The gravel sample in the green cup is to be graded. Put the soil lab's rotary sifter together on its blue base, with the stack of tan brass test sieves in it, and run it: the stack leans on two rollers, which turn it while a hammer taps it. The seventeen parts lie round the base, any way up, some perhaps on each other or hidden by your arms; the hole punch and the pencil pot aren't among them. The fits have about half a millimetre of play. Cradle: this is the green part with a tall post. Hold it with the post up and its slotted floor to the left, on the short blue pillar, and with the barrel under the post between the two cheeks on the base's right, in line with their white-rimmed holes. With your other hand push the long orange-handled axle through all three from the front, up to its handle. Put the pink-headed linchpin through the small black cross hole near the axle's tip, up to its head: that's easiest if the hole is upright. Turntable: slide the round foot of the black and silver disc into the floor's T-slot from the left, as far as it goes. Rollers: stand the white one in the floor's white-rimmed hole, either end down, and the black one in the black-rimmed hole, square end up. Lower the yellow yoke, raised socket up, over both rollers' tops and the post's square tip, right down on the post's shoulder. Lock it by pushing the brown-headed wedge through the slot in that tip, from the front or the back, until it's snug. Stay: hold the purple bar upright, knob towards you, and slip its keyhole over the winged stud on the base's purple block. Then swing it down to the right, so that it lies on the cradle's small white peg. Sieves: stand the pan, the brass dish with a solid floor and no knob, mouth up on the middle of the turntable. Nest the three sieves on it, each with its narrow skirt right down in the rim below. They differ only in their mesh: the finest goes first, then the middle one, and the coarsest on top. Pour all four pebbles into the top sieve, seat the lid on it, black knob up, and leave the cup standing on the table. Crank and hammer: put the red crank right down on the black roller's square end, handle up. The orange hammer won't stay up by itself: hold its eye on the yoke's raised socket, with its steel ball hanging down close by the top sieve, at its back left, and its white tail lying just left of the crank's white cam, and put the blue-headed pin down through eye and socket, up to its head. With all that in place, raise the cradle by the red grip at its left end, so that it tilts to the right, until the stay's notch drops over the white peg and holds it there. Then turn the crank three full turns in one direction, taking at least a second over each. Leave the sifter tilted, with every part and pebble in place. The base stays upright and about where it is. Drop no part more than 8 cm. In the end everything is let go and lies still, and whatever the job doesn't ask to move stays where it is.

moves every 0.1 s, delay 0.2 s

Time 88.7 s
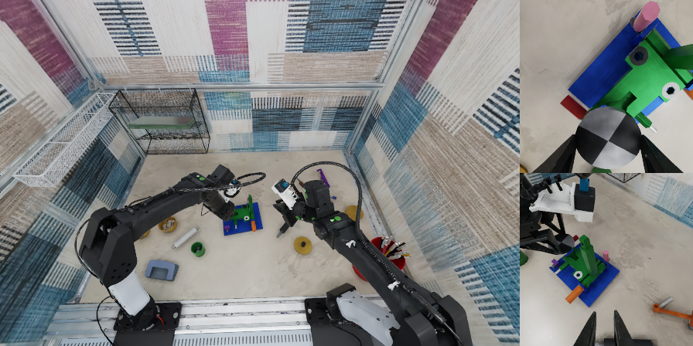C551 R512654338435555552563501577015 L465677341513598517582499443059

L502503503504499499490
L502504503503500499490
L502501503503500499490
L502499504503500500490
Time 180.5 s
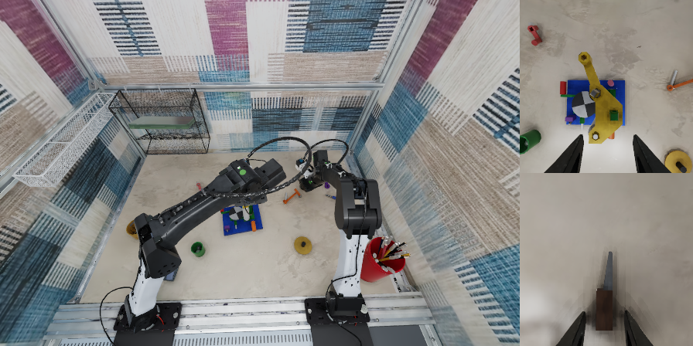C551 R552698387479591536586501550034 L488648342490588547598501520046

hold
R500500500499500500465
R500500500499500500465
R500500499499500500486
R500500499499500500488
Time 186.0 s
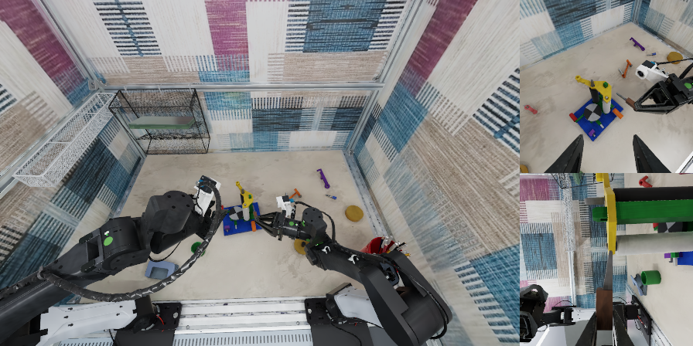C551 R495656324405507530505600493013 L471623317547557567582499443046

R498487505508502506490
R498485504509502506490
R497484504509502506490
R499481503509502506490
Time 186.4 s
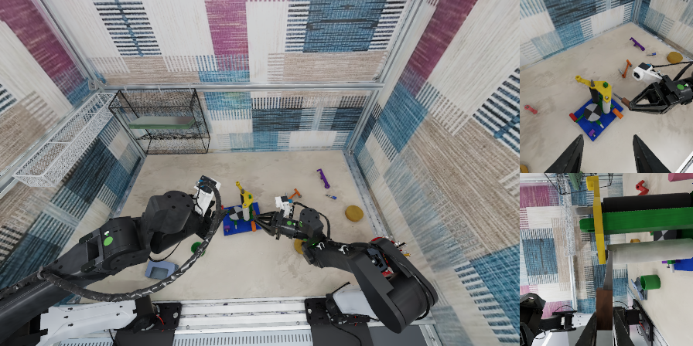C551 R493658326405507531504599491013 L471623317547557567582499443046

R500479502510502506490
R501477501510501505490
R501479501510501505490
R501480501510501504490
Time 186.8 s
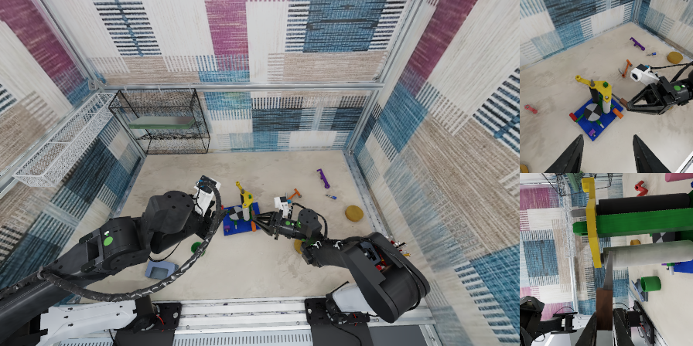C551 R493659327405505532502599490013 L471623317547557567582499443046

R501480501510501504490
R501482500509501504490
R501484500508501503490
R501488500506501503490
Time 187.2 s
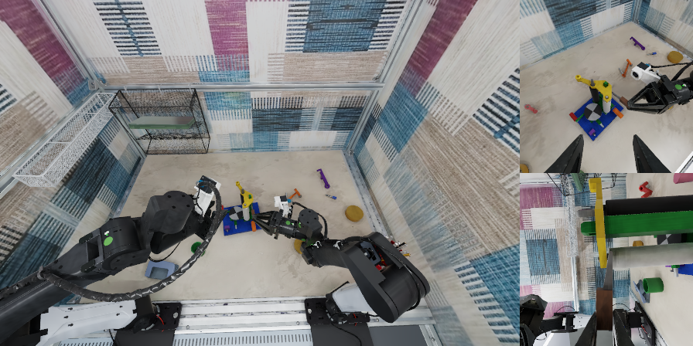C551 R493657327405503533501600493013 L471623317547557567582499443046

R501490500505500502490
R501490499505500502490
R501491499504500502490
R501491499504500502490
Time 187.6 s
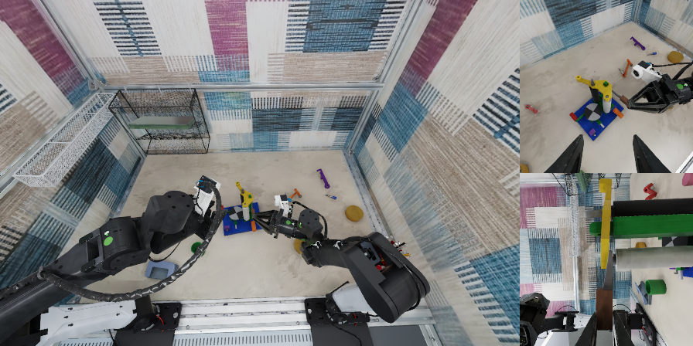C551 R493657327406502533500600494013 L471623317547557567582499443046

R501491499504500502490
R501492499504500502490
R500492500504500502490
R500492500504500501490
hold
R499515502493500496490
R498522503490500495490
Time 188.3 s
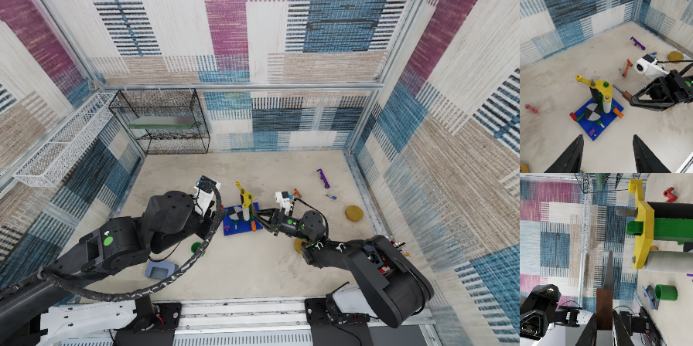C551 R493649327406492533494600507013 L471623317547557567582499443046

R500500500500500500490
R500500500
hold
hold
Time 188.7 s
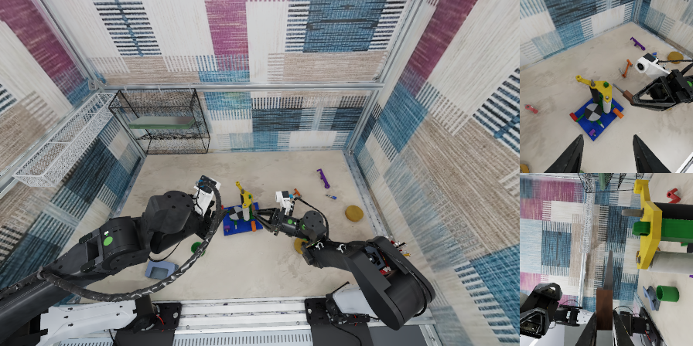C551 R493649327406493533495600507013 L471623317547557567582499443046

R500504500
R500505500
R500505500
R499509501496500497490
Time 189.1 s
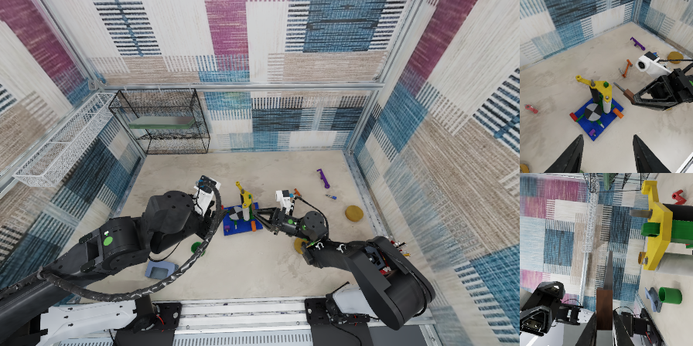C551 R493648327406491533494599509013 L471623317547557567582499443046

R499513501494500496490
R499516502493500495490
R498515502493500496490
R498515502493500496490
R498514502493500496490
R498515502493499496490
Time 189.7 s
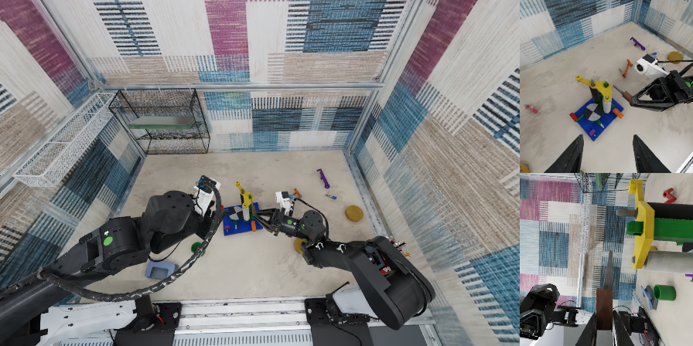C551 R493651327406495533497600505013 L471623317547557567582499443046

R498511502495499496490
R498509501496499497490
R499506501497500498490
R499505500
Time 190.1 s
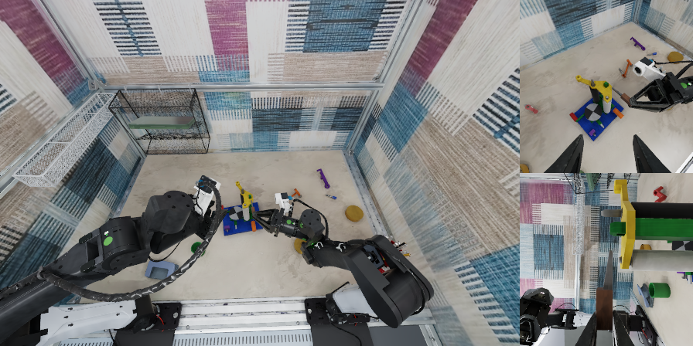C551 R493654327406499533499600500013 L471623317547557567582499443046

R499504500
R499504500
R499503500
hold
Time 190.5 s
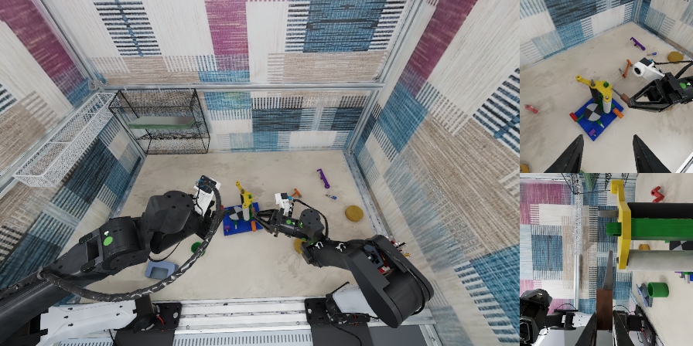C551 R493654327406500533500600499013 L471623317547557567582499443046

hold
hold
hold
hold
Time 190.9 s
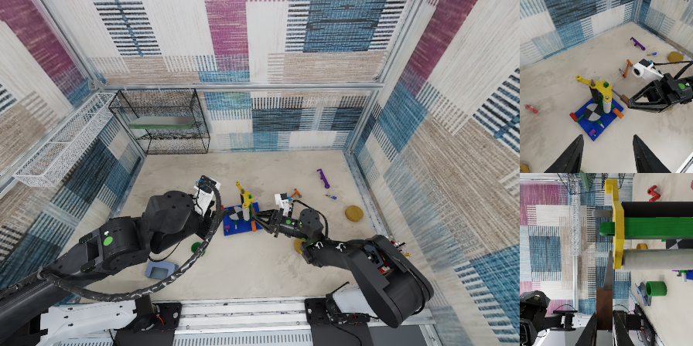C551 R493655327406502533501600498013 L471623317547557567582499443046

R499499503
R498500506501501500490
R498500508
R499501506
R500500503
hold
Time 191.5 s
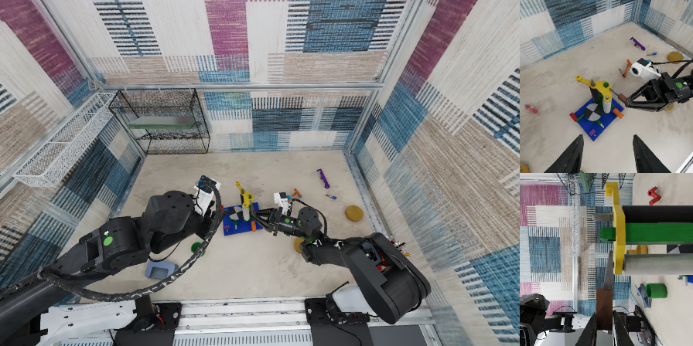C551 R492655329406502533501600498013 L471623317547557567582499443046

hold
hold
hold
hold
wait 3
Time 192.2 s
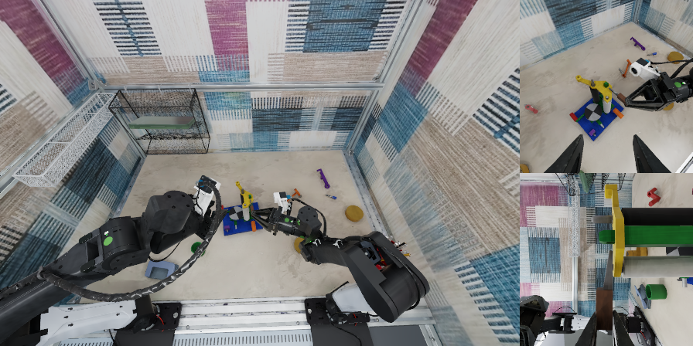C551 R492655329406502533501600498013 L471623317547557567582499443046

hold
R500499503502501501490
R500500505
R500500505
R500498503
R500497502
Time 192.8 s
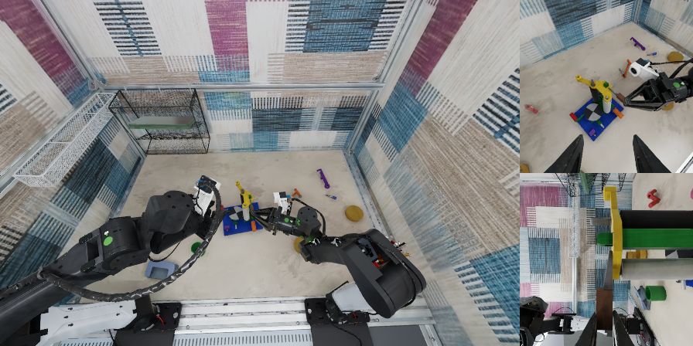C551 R492656330406501534501600499013 L471623317547557567582499443046

R500498502
R500498502
R500498501
R500498501
hold
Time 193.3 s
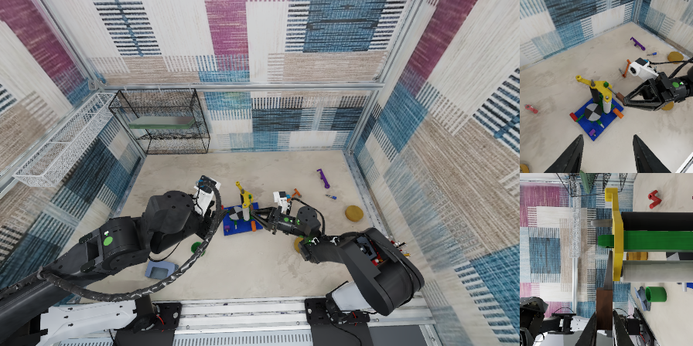C551 R491656330406501534501600499013 L471623317547557567582499443046

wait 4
R500500503
R500500505
R499501505
R500502503
R501502502
R501502502
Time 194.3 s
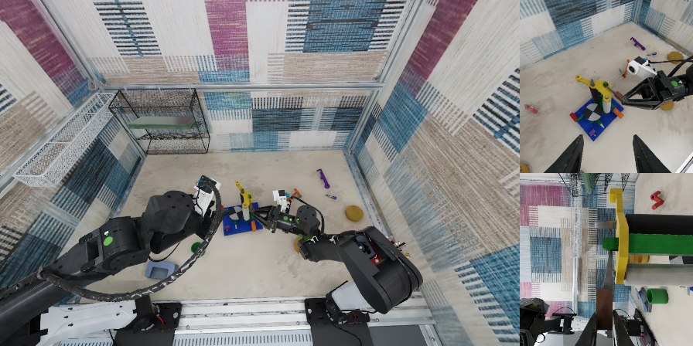C551 R491655331406500533500600500013 L471623317547557567582499443046

R501502503
R501502503
R501501502
R501501502
R501501502
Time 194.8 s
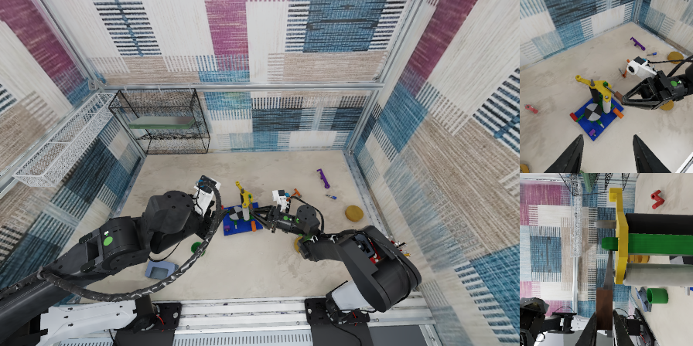C551 R491655331406500533500600500013 L471623317547557567582499443046

R501501502
R501501502
R501501502
R501501502
R501501502
R502501502
R502501502
R502501502
R502501503
R502501503
R502501503
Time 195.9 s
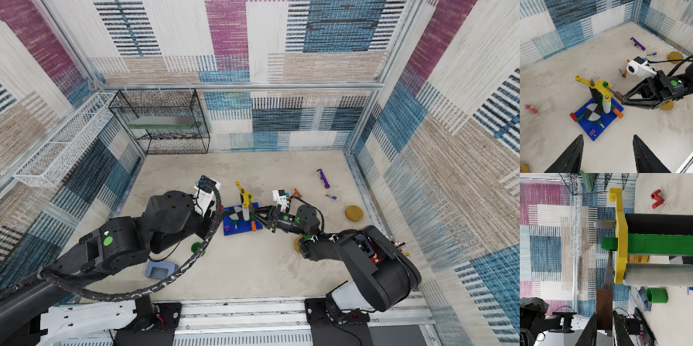C551 R491655331405500532500600500013 L471623317547557567582499443046

R502501503
R502501503
R501501502
R501501502
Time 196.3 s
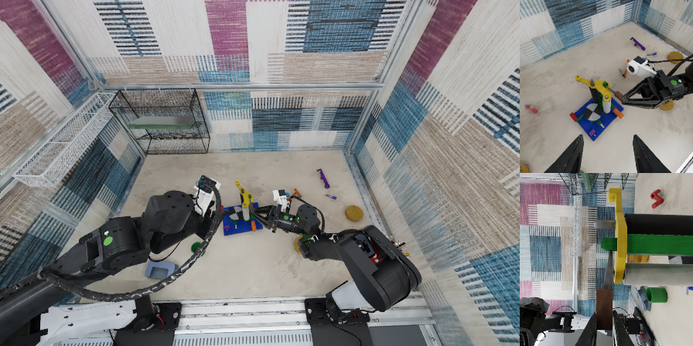C551 R491655331405500532500600500013 L471623317547557567582499443046

R501501502
R501501502
R501501502
R501501502
R501501502
R501501502
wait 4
R501501502
R501501502
R502501502
R501501502
R501501502
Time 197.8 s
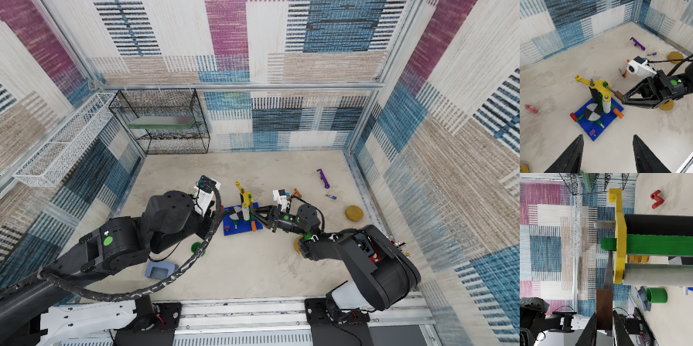C551 R491655332405500532500600500013 L471623317547557567582499443046

R501501502
R501501502
R501501502
R501501502
R501501502
R501501502
R501501502
R501501502
R501501502
R501501502
R501501502
R502501502
R502501503
R502501503
R499500497
R496499492500497500490
R496499492500497500490
